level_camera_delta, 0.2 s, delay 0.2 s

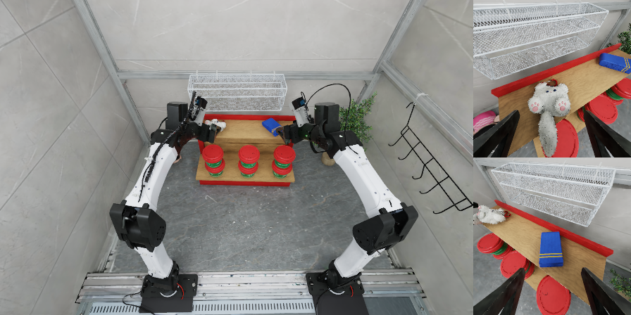R 198 520 593, -47 46 75, 85 1 53, 81. L -107 529 609, 46 46 76, 86 -2 -51, 94. Camera 879, 0 77 64, 100 0 0

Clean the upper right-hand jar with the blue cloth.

R478510538503500501499 L493461442514488495501
